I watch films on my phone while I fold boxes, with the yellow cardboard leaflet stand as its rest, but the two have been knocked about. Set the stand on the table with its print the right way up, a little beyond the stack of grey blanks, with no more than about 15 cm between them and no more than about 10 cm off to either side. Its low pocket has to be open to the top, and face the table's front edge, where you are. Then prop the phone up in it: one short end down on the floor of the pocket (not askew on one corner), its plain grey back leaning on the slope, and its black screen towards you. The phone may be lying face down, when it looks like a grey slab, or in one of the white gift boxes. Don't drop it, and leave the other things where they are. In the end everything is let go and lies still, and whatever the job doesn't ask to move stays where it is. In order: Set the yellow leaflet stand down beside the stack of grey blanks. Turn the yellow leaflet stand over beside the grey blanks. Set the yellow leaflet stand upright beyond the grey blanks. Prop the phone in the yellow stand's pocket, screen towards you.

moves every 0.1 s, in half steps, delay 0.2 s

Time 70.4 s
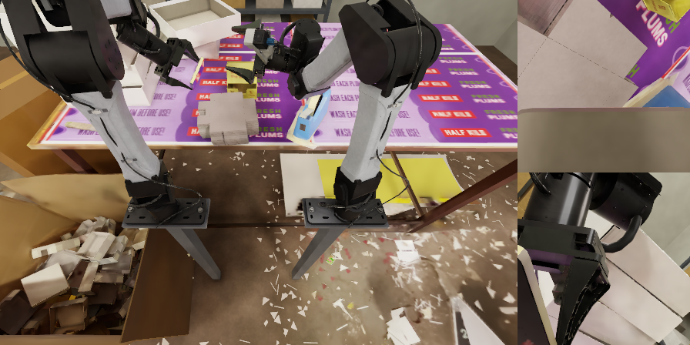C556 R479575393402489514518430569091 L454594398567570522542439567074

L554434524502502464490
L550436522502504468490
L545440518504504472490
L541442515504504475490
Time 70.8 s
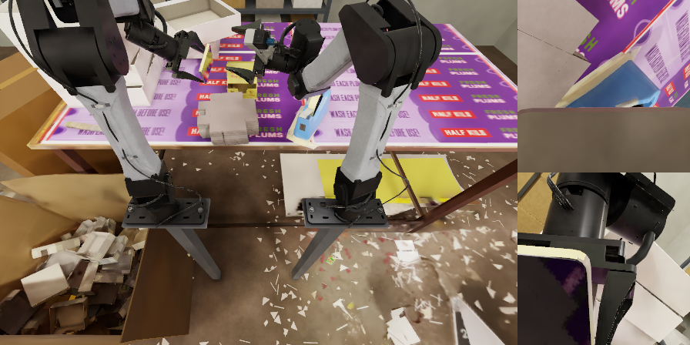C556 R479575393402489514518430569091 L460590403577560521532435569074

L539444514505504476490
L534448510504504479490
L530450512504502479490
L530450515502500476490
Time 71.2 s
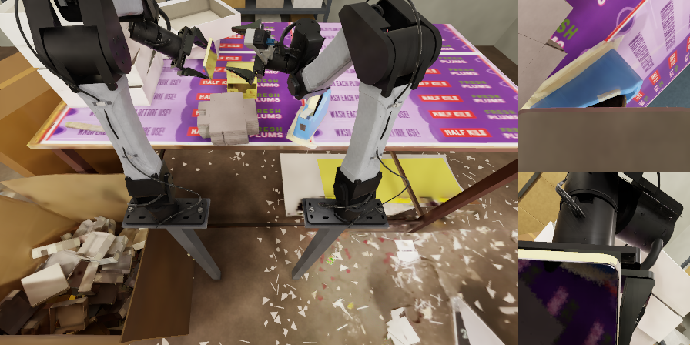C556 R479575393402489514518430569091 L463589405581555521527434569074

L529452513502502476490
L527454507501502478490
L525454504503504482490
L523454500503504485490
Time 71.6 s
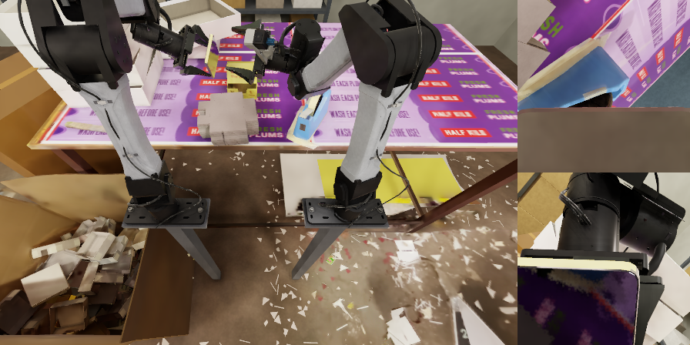C556 R479575393402489514518430569091 L464588407583551522523433571074

L522456499504506486490
L522456499504506486490
L520462498505504488490
L512474497502502492490
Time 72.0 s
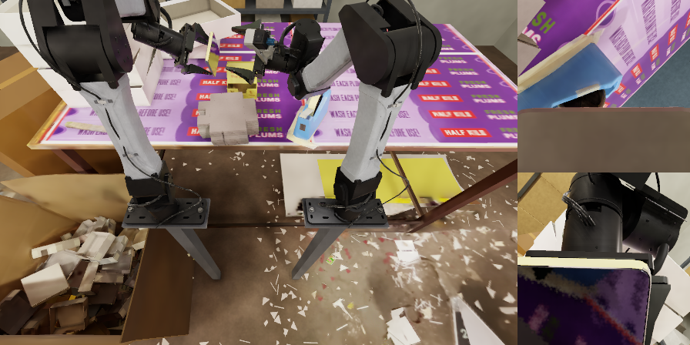C556 R479575393402489514518430569091 L465586408584549522521432570074

L505484497
L502486499
L501490497
L499494498
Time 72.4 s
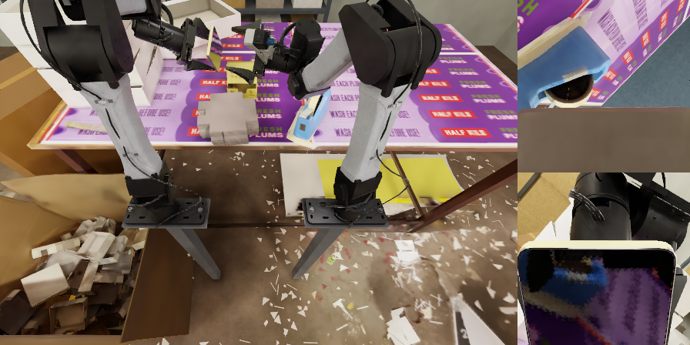C556 R479575393402489514518430569091 L466584408586546521519431570074

L499494498
L499496498
L499496498
L499496498
L499496498
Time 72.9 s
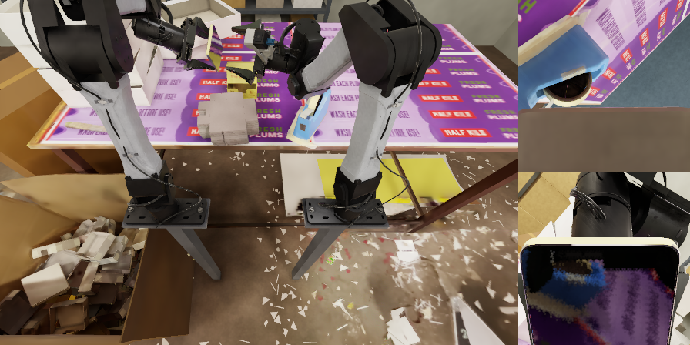C556 R479575393402489514518430569091 L466583408587545521519431570074

hold
hold
hold
hold
hold
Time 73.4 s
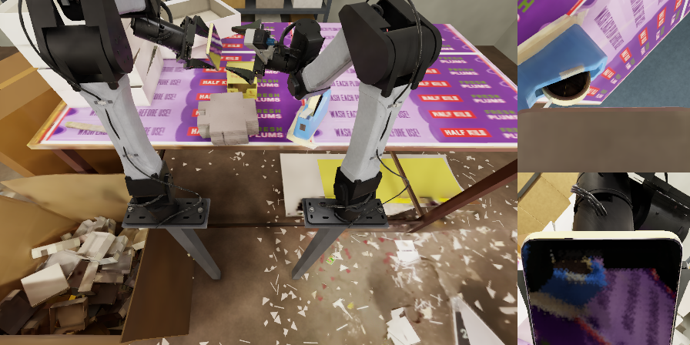C556 R479575393402489514518430569091 L466582407587545522519430569074

R486488496503500501500
R474476492
R464476498
R466470506508504502500
R471464514509506504500
R475470517508506502500
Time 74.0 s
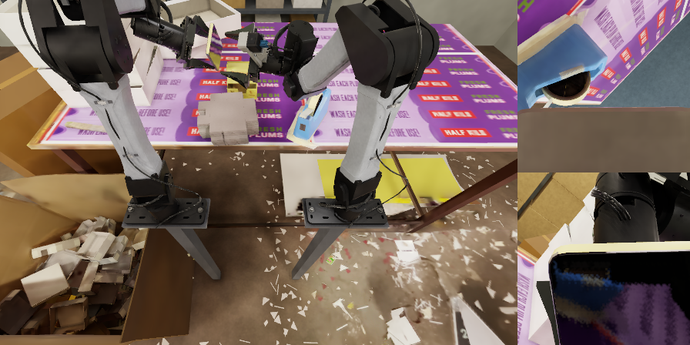C556 R474577391401491511514432572091 L466582407587545522519430569074

R481474518506506503500
R481478518506506503500
R481480518505506504500
R481480518504506502500
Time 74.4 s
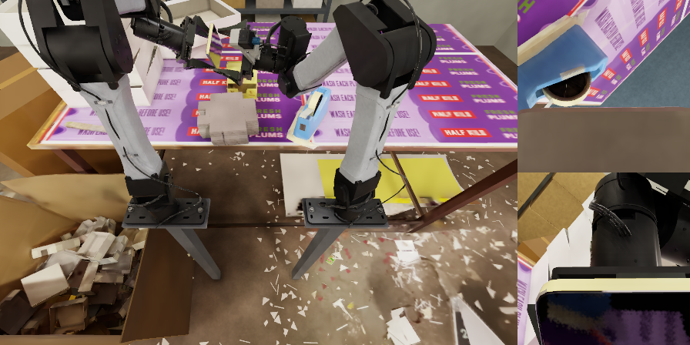C556 R470575391401491511514431571091 L466583407586545522519430569074

R478480518504506502500
R481478516504506502500 L505500497
R485478514505506504500 L508498498
R486478513505504504469 L510498497
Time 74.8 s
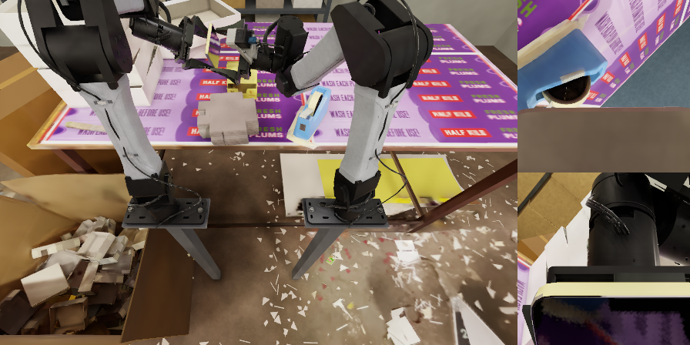C556 R469575392401492512514431571091 L465583408586546523518431570074

R486478513505504504469 L510498497
R486486504504500502485 L510496497
R487488501 L510498497
R487488501 L510498497
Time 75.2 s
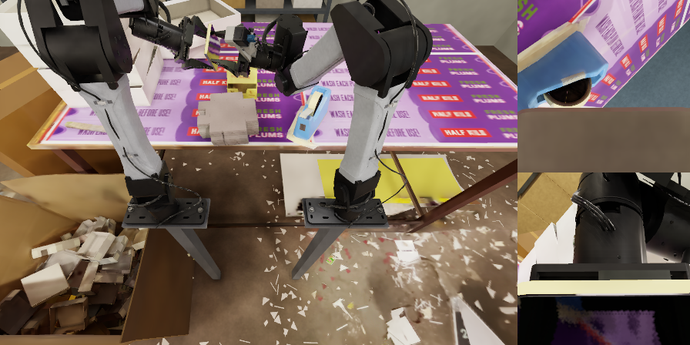C556 R469574393402491515517431570061 L465583408585547523519431570074

R488488500 L508498498
R490488499 L508498498
R491488501 L508498498
R493488500 L508498498
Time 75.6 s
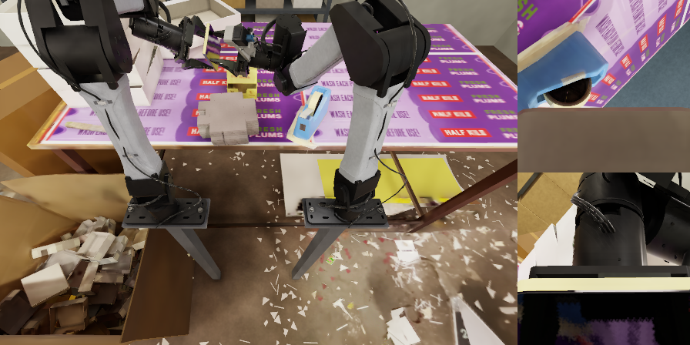C556 R468574393401490514517430570061 L465583408585546523519431570074

R495490499 L508498498
R496490500 L508498498
R496490500 L505498497
R497490499 L505498497
R497490499 L505498497
R497490499 L506498499
R497490499 L505500497
R497490499 L505500497
R497490499 L505500497
R497490499 L505500497
R497490499 L505500497
R497490499 L505500497
R497490499501500502531 L505500497
R497490499501500502531 L505500497
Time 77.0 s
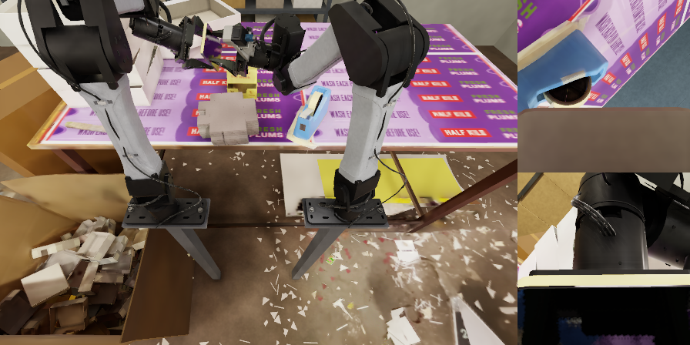C556 R468574394401490514516430570061 L465583408586546523519431569074

R498492501501500502515 L503500498
R513502511 L484502505
R517504513497506499500 L475506508498492501490
R513504511 L476506507498494501490
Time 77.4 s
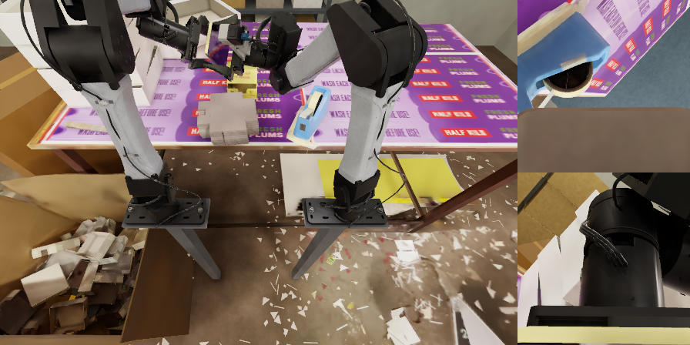C556 R465572392401489511515429569091 L470582406588544519521430568074

R508502509 L482506506
R501502509 L490506503
R497500506 L497504502
R491498505 L497504502
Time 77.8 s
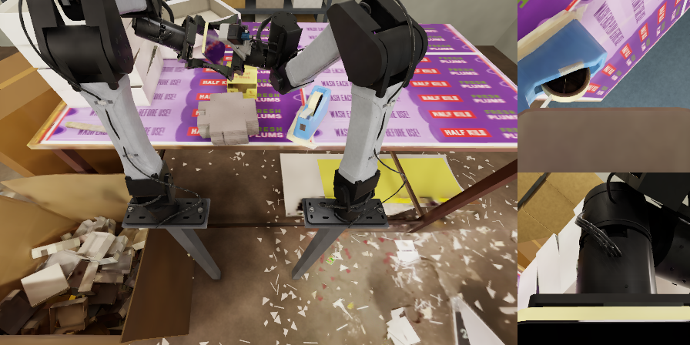C556 R465573392401490512516430569091 L467582407587544521519430568074

R490496503 L498504504
R489498504 L498504504
R492500502 L499504503
R492502502 L499504503
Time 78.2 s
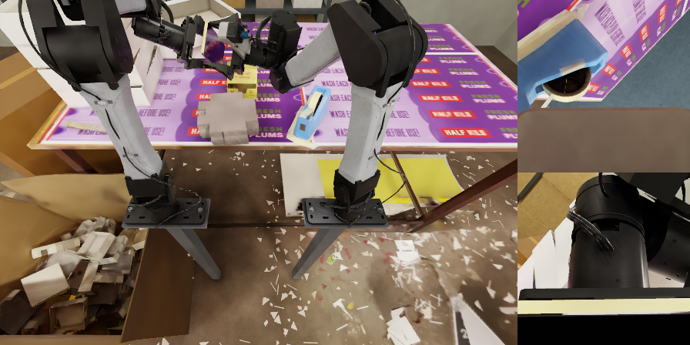C556 R465572393402490514517430569091 L467582407587545521520430569074

R493502500 L499504503
R493502500 L499504503
R492502498 L499504503
R492502498 L499504503
R494502497 L499504503
R495502496 L499502503
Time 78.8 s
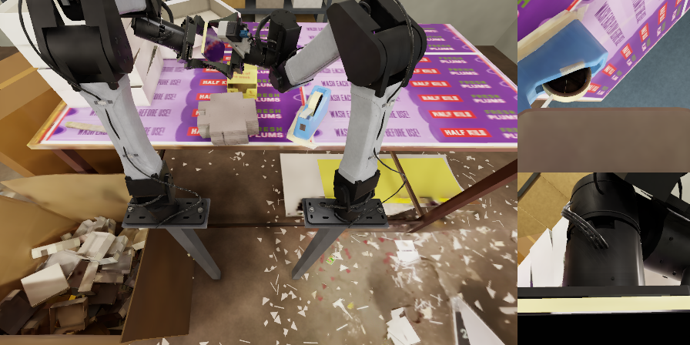C556 R465572394402490514517430569091 L467582407587545521520430569074

R496502498
hold
hold
hold
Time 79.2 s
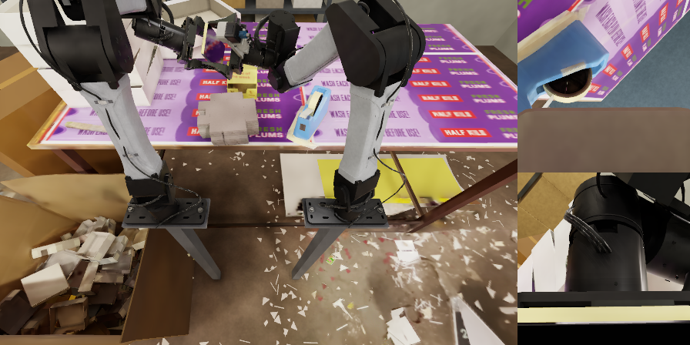C556 R464572394401490514517430570091 L467583407587545521520430569074

hold
hold
hold
R500498500500500500469
R500498500500500500469
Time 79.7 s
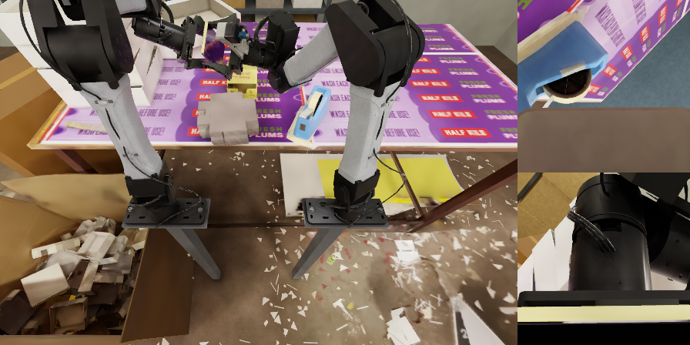C556 R464573394401490514517430569091 L467582407587545521520430569074

R500498500500500500485
R500500500500500500488
R502500499500500500488
R500498500500500500488
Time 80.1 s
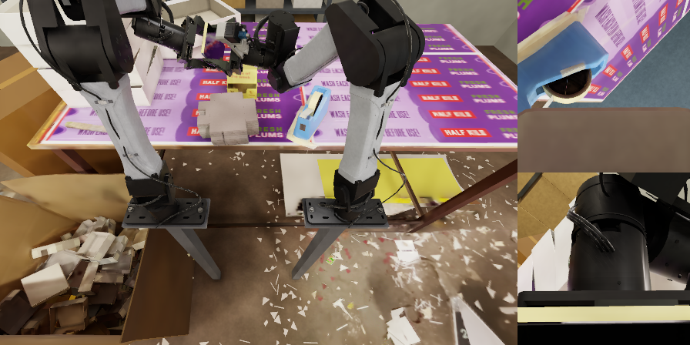C556 R464572394401490514517430569073 L467582407587545521520430569074

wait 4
L500500500500500500519
L500500500500500500519
L500502500500500500513
R502494499 L499504498
R502494499 L499504498
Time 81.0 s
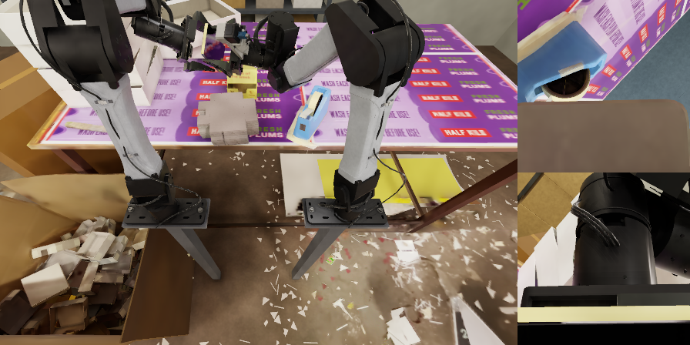C556 R464573394401491514516431570073 L467582407587545521520430568091

R502494499 L499504498
R502494499 L486500499498498501500
R502496499 L471494498498496501500
R502496499 L459484496504496502500
L453480495509500504500
R504504502496504500490 L451488484515500505500
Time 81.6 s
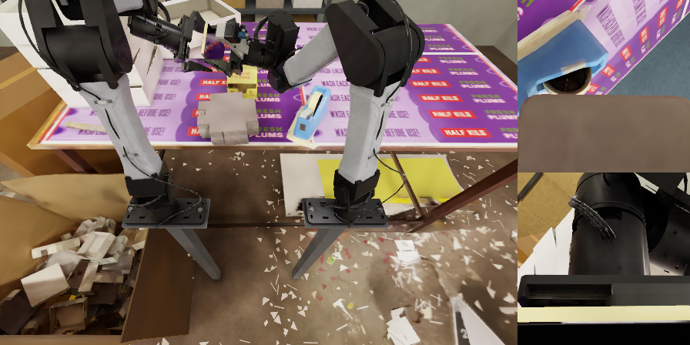C556 R464573394401490514517430570073 L464581406587545521518432571091

R507508508491510501490 L452498477521502508500
R511508523485520502490 L456504477531502514500
R514506536480526505490 L463504476538502517500
R517506548474534506490 L466504478545500522500
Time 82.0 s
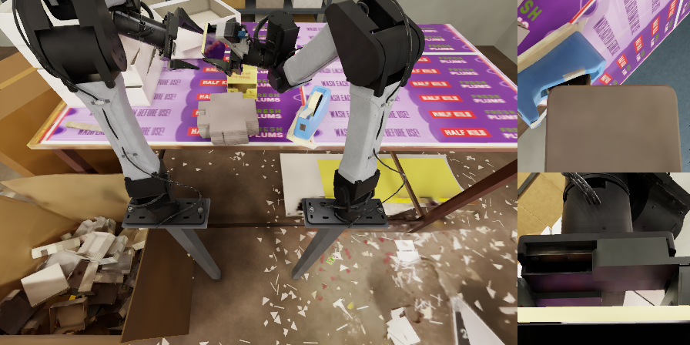C556 R464573395402490517519431570073 L455580404585546526518428567091

R519508556468540509490 L466508481547498526500
R522510561466544509490 L465514479546496527500
R523512563464546510490 L463520480542496529500
R526512564465548511490 L462522478541494527500
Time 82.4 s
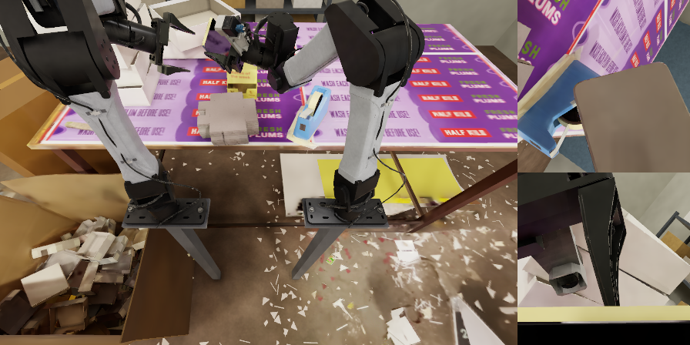C556 R466573402406490533532439572073 L450580403581545538524416549091

R526506564468548512490 L461522481542494529500
R527508565469548514490 L462522478541494527500
R526504568470548515490 L463522480541494527500
R525500571471550514490 L462524478541494527500
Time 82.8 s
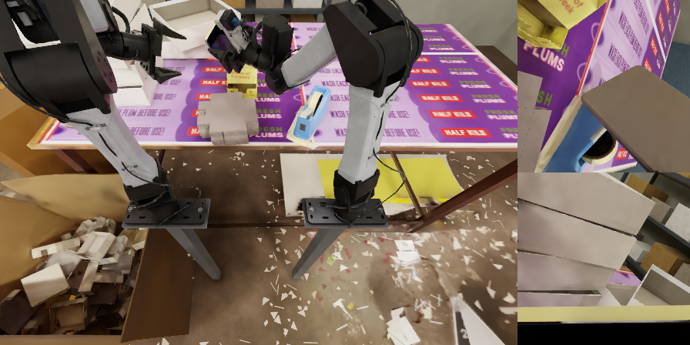C556 R469578412418496557552454572073 L443582401573542554534409525091

R524508572470550515490 L465522479540494525500
R524516569470548515490 L466520478542494524500
R526518568470548515490 L468518477542496524500
R526518568471548514490 L473530470533496518500
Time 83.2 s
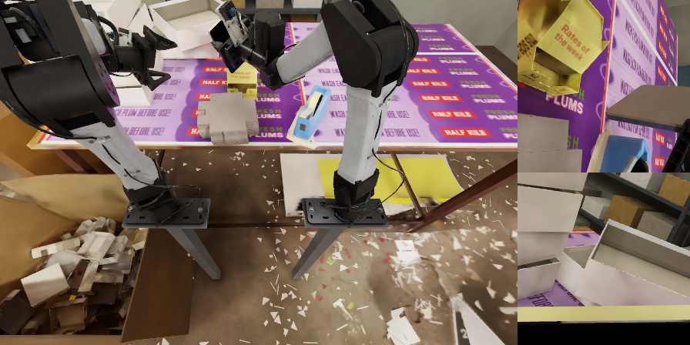C556 R471578420432501573568465564073 L436585399565537566544411507091

R528514567471548514490 L476542468527494514500
R527516565472548516490 L486524476523498512500
R527516563475550517490 L493498488521502513500
R526520561475550517490 L500486496518502510500
